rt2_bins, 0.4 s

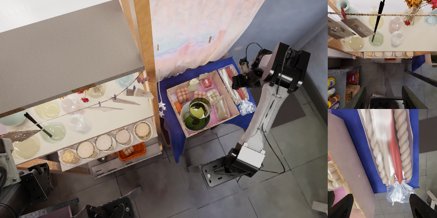R 317 -527 -242, 7 3 -100, -23 -97 -5, 82. L 171 270 255, 52 -1 -85, 0 -100 1, 54. Camera 70 -3 751, 26 -11 -96, -36 -93 1

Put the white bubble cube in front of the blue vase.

0 133 166 132 135 145 40 53 128 128 128 128 128 128 103
